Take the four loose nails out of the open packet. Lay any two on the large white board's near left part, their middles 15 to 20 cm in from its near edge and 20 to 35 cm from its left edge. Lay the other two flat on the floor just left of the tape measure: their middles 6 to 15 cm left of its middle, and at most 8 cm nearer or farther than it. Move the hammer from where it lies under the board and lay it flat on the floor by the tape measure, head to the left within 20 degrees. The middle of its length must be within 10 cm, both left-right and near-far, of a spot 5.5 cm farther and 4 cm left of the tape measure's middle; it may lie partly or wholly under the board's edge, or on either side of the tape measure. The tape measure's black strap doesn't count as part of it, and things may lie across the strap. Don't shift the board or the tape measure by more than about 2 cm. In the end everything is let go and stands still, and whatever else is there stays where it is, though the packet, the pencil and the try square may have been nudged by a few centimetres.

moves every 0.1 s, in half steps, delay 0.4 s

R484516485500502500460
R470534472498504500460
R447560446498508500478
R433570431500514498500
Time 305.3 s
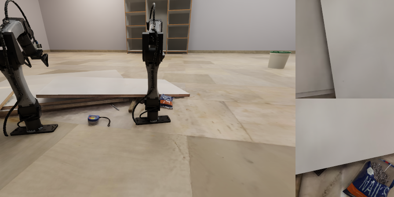C521 R509536507492590543599502514093 L332537479492589545598500518093

R426582422502522498500
R426588424504528499500
R430592427504536499500
R431594431504540499500
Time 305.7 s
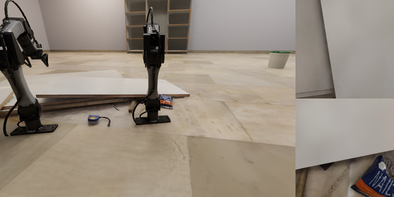C521 R501543502491591540599502516053 L332537479492589545598500518093

R435600442506544501500
R440608449506546501500
R458616482508544501500
R471620513509538504500
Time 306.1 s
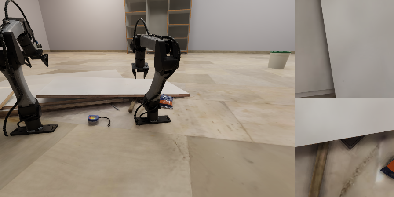C521 R485560485493593537599501516053 L332537479492589545598500518093

R487598536513530504500
R490572543515518507500
R491532539515512507500
R497510530511506504500
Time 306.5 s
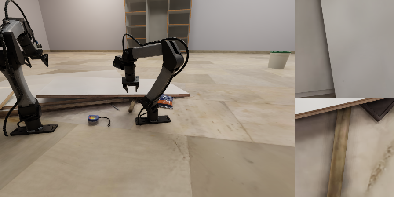C521 R474576475499594535600498508053 L332537479492589545598500518093

R501498518510504502500
R510500512507502497500
R513500506505502495500
R516502503503502492500
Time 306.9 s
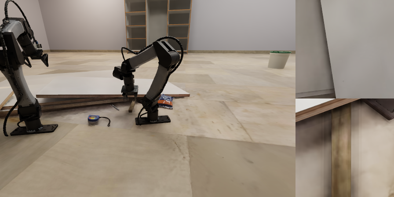C521 R472592479501593537600501496053 L332537479492589545598500518093

R518502501503502492500
R518502501503502492500
R518502501503502492500
R518502501503502492500
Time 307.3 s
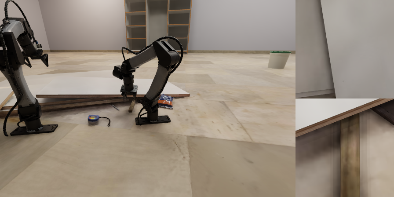C521 R471591480498592539600504495053 L332537479492589545598500518093

R518502501503502492500
R516500503503502492500
R512500502
R508500499
R506500499
R507502497
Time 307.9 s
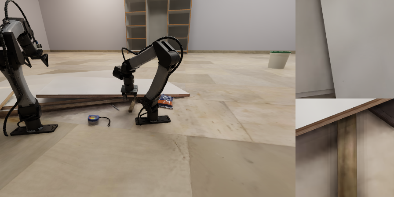C521 R472591480500592540600502495053 L332537479492589545598500518093

R505502497
R505502497
R505502497
R504502499
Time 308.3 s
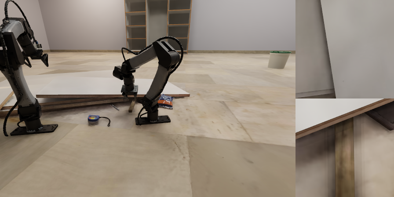C521 R472591481501591541600502495053 L332537479492589545598500518093

R505502497
R507502497
R505502497
R505502497
R505518505
R506536513
R506552521
R499558528
R491546527
R485534526501494504500
R484526522501494506500
R485526518499494506500
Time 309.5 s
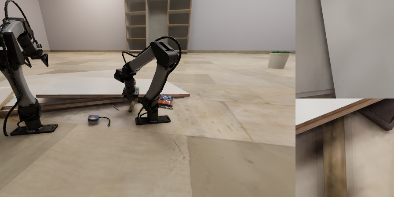C521 R475597482504592540600499492053 L332537479492589545598500518093

R488520510497494506500
R487512504497494504500
R488506500497496504500
R490506498
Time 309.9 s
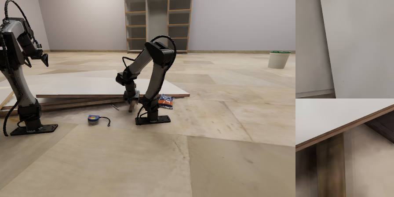C521 R475603486505591541600498492053 L332537479492589545598500518093

R492508497
R492506497
R493506495496496501500
R493506495496496501500
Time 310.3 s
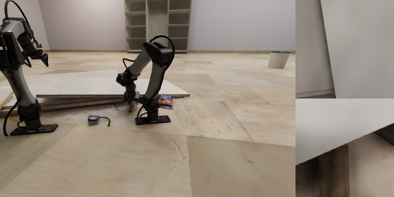C521 R475604487503591541600500493053 L332537479492589545598500518093

R493506495496496501500
R495506495
R495506495
R495506495
R495506495
R495506495
R497506495
R497506495496498501460
R497506495496498501460
R495506495496498501467
R497506495496498501479
R497506495496498501480
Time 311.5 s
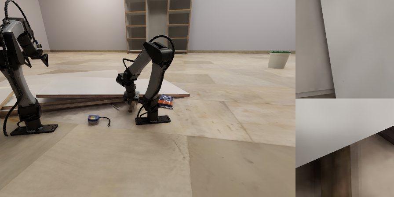C521 R474604487503591541600500493043 L332537479492589545598500518093

R497506495496498501479
R491500472496500501490
R483492448496502501490
R475490421494506501490
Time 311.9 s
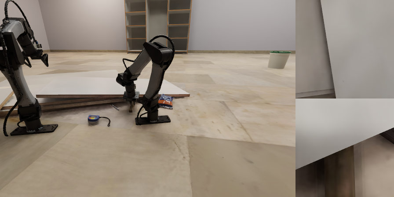C521 R474604487502591541600500494022 L332537479492589545598500518093

R476490406494512501490
R479490403496518501490
R481490401496524501490
R483490403496526501490
R480490405498528502490
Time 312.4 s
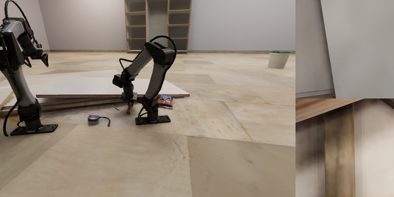C521 R470604479501592540600500497022 L332537479492589545598500518093

R475492410497524504490
R470496416497520506490
R468500427497516508490
R471502434495514507490
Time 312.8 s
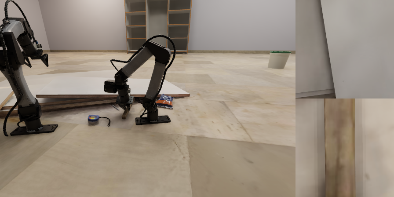C521 R467604463505592539600499492021 L332537479492589545598500518093

R479502456495512505490
R488502474493510503490
R498502487494508501490
R501502494494506501490
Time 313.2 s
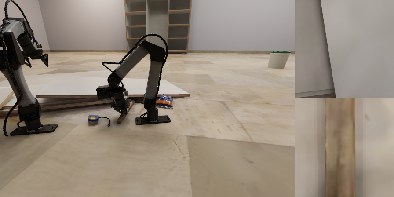C521 R463604451507592539599499485022 L332537479492589545598500518093

R501502494494506501531
R501502492494506501531
R501502492494504501525
R505500497
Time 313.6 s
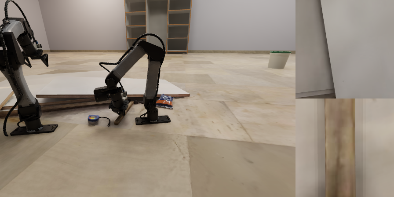C521 R462604449506592540599500483021 L332537479492589545598500518093

R508498499
R510498500
R510498502
R510498502
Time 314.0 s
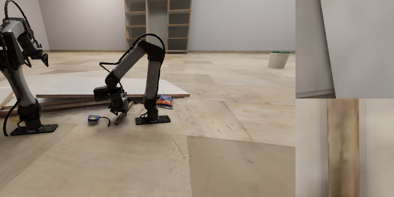C521 R461605448505593537598502483051 L332537479492589545598500518093

R510498502
R510496500
R512496500501504494500
R512496500501502494500
R512496500
R512496500
R512496500
R512496500
R510498502
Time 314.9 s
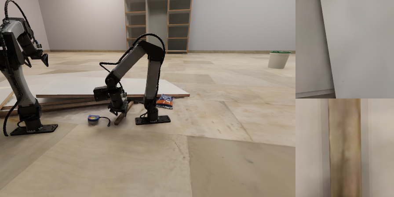C521 R460605448504593537598503482051 L332537479492589545598500518093

R506498501
hold
hold
hold
hold
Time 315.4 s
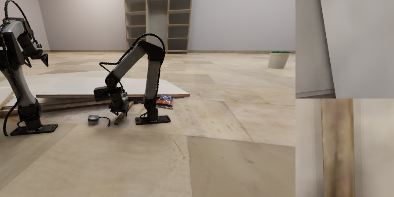C521 R461605448506593537598501481051 L332537479492589545598500518093

R500494520
R505488541498498502500
R509484573
R510482591495490503500
R514490602498486500500
R512498604498482498500
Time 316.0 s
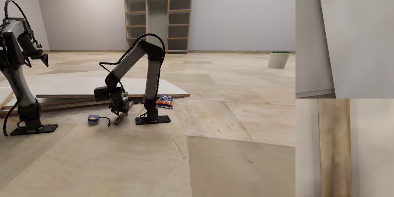C521 R462604449508593537598500480051 L332537479492589545598500518093

R506502603500480500500
R502504604502478502500
R495510588502478502500
R489516573502478502500
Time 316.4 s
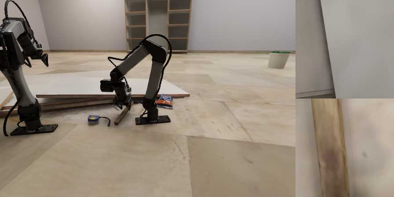C521 R466601464509594534597500474051 L332537479492589545598500518093

R483518552503480505500
R479516539505484507500
R479510527505488509500
R483510515503492507500
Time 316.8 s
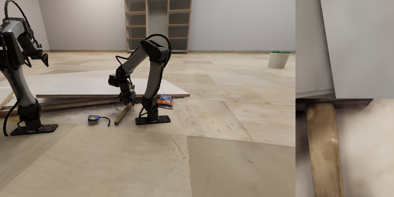C521 R470602479511594533597498475051 L332537479492589545598500518093

R488508510503494505500
R491506506503496505500
R493506507503496505500
R493506505
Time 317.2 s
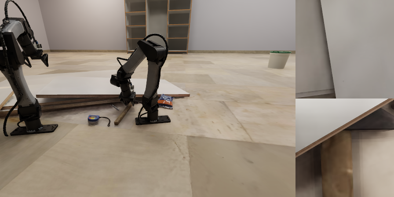C521 R469604484508594534598498481051 L332537479492589545598500518093

R493506505
R493504507
R493504507
R493504507
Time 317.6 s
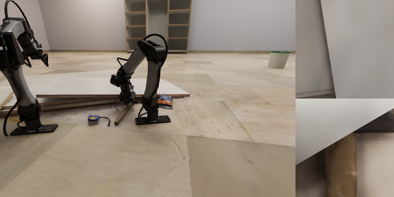C521 R468605484507594534598499482051 L332537479492589545598500518093

R493504507
R493504507
R493502505
R493500503
R496500501
hold
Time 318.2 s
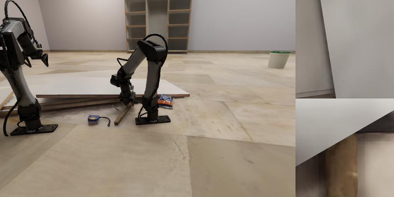C521 R468605485507594534598499482051 L332537479492589545598500518093

hold
R498500500500500500460
R500500500500500500460
R500500500500500500468
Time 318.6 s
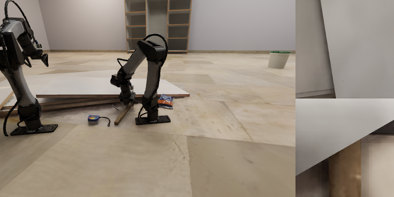C521 R468605485506594535599500483051 L332537479492589545598500518093

R498500502500500500479
R498500502500500500479
R498500502500500500479
R497476493
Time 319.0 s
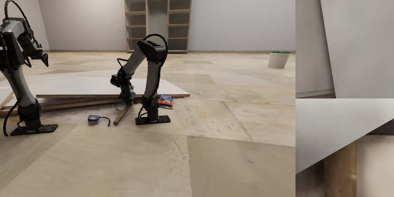C521 R468605485506594535599500483022 L332537479492589545598500518093

R495452485
R486430453500476502490
R474412426503454505490
R451404418509432508490
R437410420509420506490
R419416431508416503490
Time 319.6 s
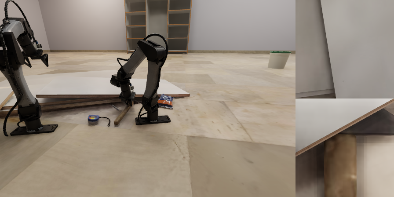C521 R469605484507594533599498483022 L332537479492589545598500518093

R401414442507416505490
R382414455508414510490
R369420459508412510490
R362438467506408509490
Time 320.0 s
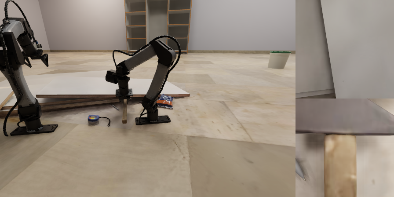C521 R462594467495595531598499521022 L332537479492589545598500518093

R353450470506406511490
R342458476505404517490
R330458476504402521490
R322454475502398525490
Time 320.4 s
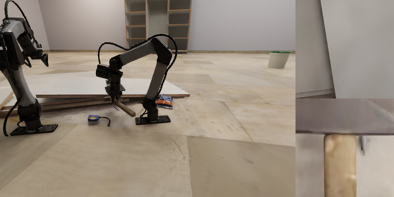C521 R447586457484596524579498561022 L332537479492589545598500518093

R316450472501398527490
R324464475499402528490
R336480475499406528490
R375510484497430526490
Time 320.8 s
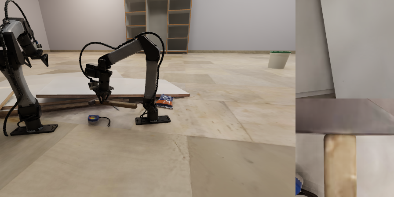C521 R432586453481597513549498587022 L332537479492589545598500518093

R408530494497452526490
R435528501497472526490
R445522502497484526490
R449512499497490526490
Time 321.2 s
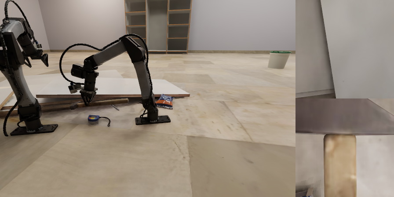C521 R408589449476597498500502600022 L332537479492589545598500518093

R450506495497492526490
R450504495496494524490
R450504495496496524490
R452506496496498524490
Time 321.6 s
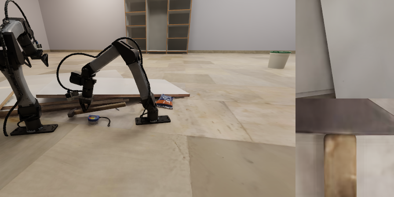C521 R405599450477597494486503599022 L332537479492589545598500518093

R462514495497498520490
R470510495496498513490
R477506494496498509490
R482502497497500508490
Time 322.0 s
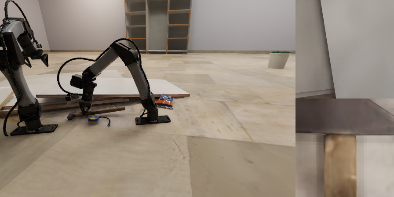C521 R403604450474596494484502599022 L332537479492589545598500518093

R487500502
R490498500
R490498500
R490498500
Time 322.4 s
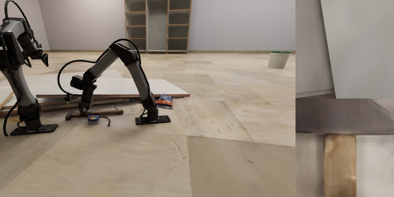C521 R400605450468595494483501599022 L332537479492589545598500518093

R490498500
R490498500
R490498500
R490498500
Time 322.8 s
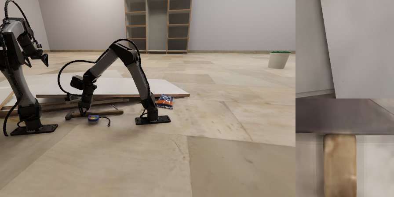C521 R400605450468594493483501599022 L332537479492589545598500518093

R490498498
R492498499
R492498499
R492498499
R492498499
R492498499
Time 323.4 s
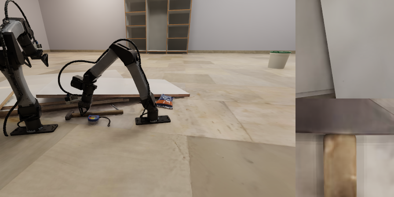C521 R400605450467594493483502599022 L332537479492589545598500518093

R492498499500500502519
R492498499500500502519
R492498499500500502516
hold
R503502496
R505500497
R508472499502500498500
R514444500505502497500
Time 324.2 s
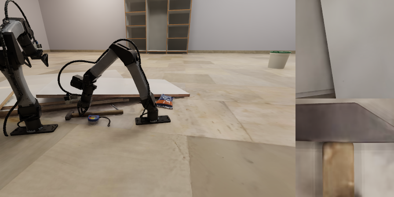C521 R398605450465593493483501599039 L332537479492589545598500518093

R532398506505504497500
R546352514504508499500
R589350536505520495470
R628376559502532488470
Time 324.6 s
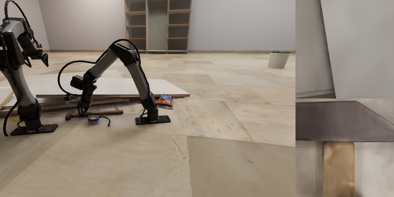C521 R399605450466594493483502599039 L332537479492589545598500518093

R666426572498540477485
R686464574495544469500
R693484569494544464500
R690482564494544466500
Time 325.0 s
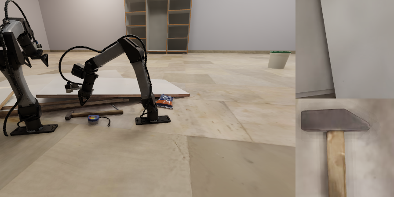C521 R404586453463593495488501599017 L332537479492589545598500518093

R687478559495542469500
R687476557493540468500
R688480552491536468500
R689482548489534468500
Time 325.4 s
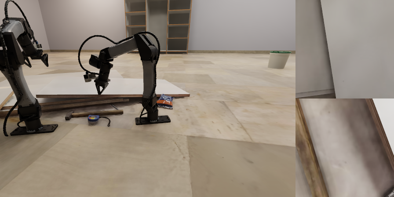C521 R424578467469595501509502600009 L332537479492589545598500518093

R686482541487530469500
R680478538484526473500
R676472539483524479500
R670470538483522481500
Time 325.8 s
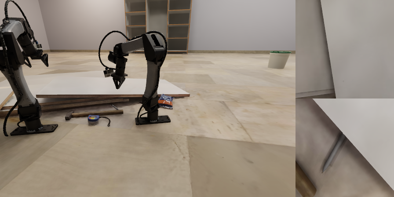C521 R454573483481598505540503592009 L332537479492589545598500518093

R667478534480520484500
R663482531480518488500
R661482529481518491500
R657482530481518493500
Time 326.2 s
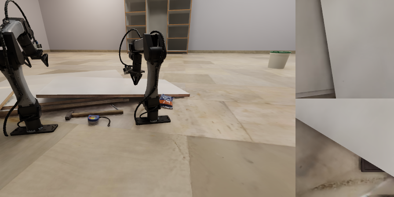C521 R482570496491600503562503578009 L332537479492589545598500518093

R639512517483514495500
R623542505485510495500
R578562483484502497500
R546566482489496496500
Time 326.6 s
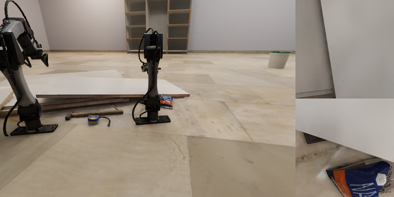C521 R511568507495600499577504564009 L332537479492589545598500518093

R516544480491492496500
R503522484494492497500
R500506488494494497500
R499504482492494499500
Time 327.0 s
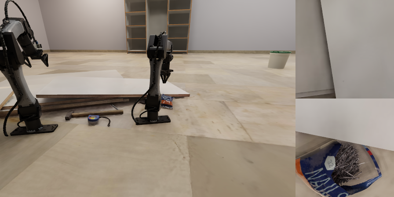C521 R530572511496600496583506555009 L332537479492589545598500518093

R496502479490494498500
R496502477490494498500
R496502477490496498500
R496502477490496498500
